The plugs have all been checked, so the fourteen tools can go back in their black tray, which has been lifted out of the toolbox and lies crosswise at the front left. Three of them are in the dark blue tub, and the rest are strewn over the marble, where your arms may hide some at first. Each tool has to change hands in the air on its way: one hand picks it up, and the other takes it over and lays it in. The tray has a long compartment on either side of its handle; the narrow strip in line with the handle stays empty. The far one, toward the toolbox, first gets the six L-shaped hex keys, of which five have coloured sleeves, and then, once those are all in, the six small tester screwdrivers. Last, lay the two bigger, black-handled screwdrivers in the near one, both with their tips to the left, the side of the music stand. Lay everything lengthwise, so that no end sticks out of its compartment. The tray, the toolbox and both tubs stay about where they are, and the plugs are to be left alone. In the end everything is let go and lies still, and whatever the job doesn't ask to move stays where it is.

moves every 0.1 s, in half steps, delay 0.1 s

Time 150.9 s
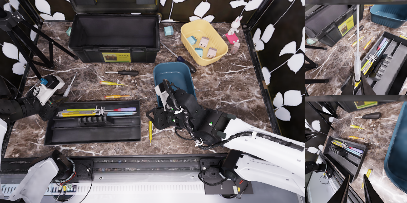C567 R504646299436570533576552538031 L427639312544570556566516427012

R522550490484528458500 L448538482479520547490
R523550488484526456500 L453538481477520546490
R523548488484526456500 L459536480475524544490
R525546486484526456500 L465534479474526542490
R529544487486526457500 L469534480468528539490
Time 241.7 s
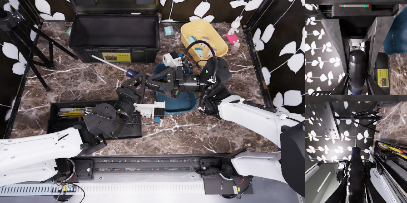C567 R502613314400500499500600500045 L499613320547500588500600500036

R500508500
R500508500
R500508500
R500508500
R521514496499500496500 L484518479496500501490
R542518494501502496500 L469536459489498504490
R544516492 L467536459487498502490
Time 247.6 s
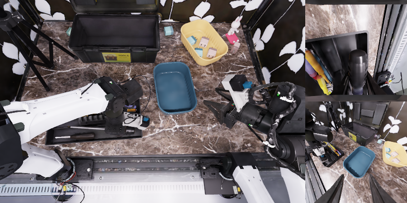C567 R549615304437546563570499571056 L475662287498598479497479402036

L510524512505494493490
L507526507505496495490
L507524507503496496490
L509520508503496496490
L507520507503496496490
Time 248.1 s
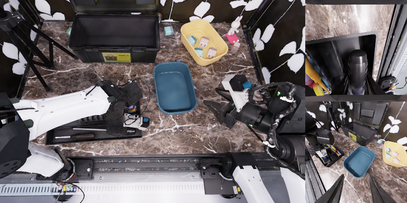C567 R549615304437546563570499571056 L475667287500598480498480402036

L503520505503496496490
L503514505503496496490
L505510505503496496490
L507508505503496496490
L505506505
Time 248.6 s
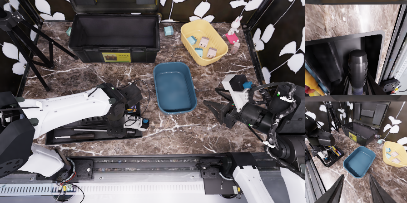C567 R549615304437546563570499571056 L475669287500598480498480402036

L503504505
L505502505502496498514
L505502505502496498509
L505502505502496498508
L503502505
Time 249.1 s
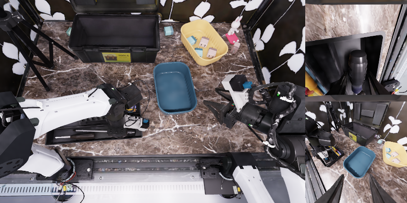C567 R549615304437546563570499571056 L475670287501598480498480402045

L503502505
L501502504
L501502504
L501502504
L501500504
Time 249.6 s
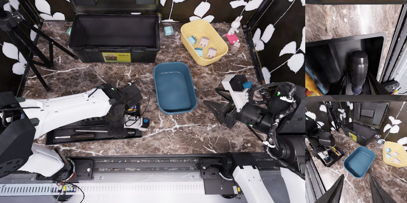C567 R549615304437546563570499571056 L475670287501598480500480402045

L499500504
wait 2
L496470499
L494440497
L494428497
L496408497
L494408491
L490414488
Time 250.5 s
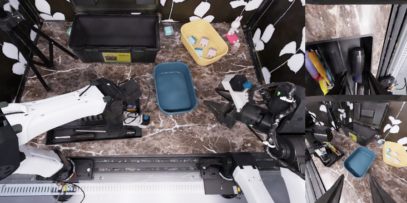C567 R549615304437546563570499571056 L476661288503598483499483401045

L488422486495500503500
L485442483495500505500
L488450486495500503500
L490454488
L496452491
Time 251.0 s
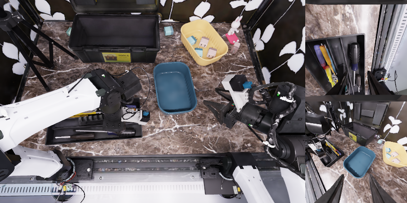C567 R549615304437546563570499571056 L476652288502598482500482402045

L497456493
L497458493
L496460491
L496462491
L495462493
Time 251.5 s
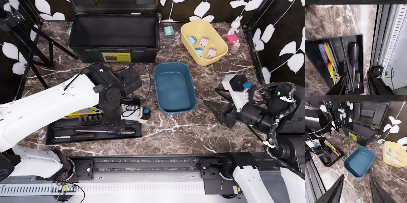C567 R549615304437546563570499571056 L476647288502598482500482402045

L495468493
L497474493
L496480491
L496480491
L497480493
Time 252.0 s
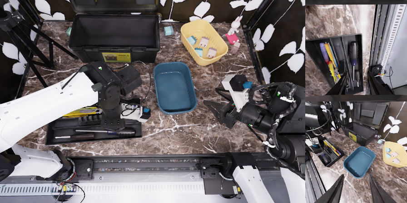C567 R549615304437546563570499571056 L476645288502598482500482402045

L497480493
L499482494
L499488494
L499494496
hold
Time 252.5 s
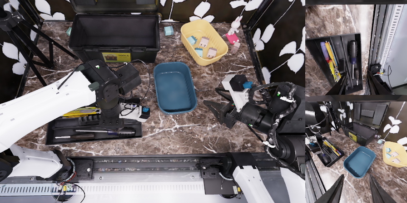C567 R549615304437546563570499571056 L475643288502598482500482402045

hold
hold
hold
hold
hold
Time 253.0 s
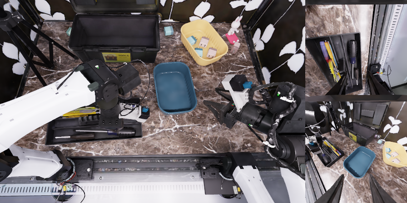C567 R549615304437546563570499571056 L475643288501598481500481402045

hold
hold
hold
hold
hold
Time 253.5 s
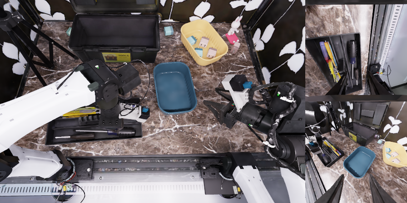C567 R549615304437546563570499571056 L475643287502598481500481402045

hold
hold
hold
hold
hold
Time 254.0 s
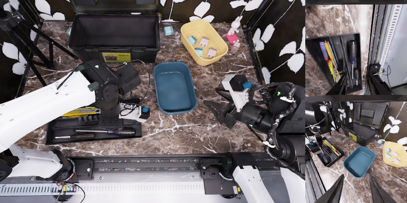C567 R549615304437546563570499571056 L475643287502598481500481402045

done
